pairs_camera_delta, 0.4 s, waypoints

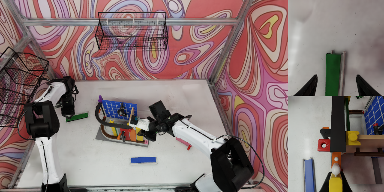R -21 183 808, -66 38 65, 16 -77 62, 11. L -450 101 972, -24 68 70, -33 -73 60, 63. Camera 872, 0 -64 -77

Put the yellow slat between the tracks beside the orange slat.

R: position x=-2 y=+10 z=+15 rotation rx=-0.7 ry=+0.3 rz=+0.0 grip=-1 | L: rotation rx=+0.0 ry=-0.1 rz=+0.1 grip=+1
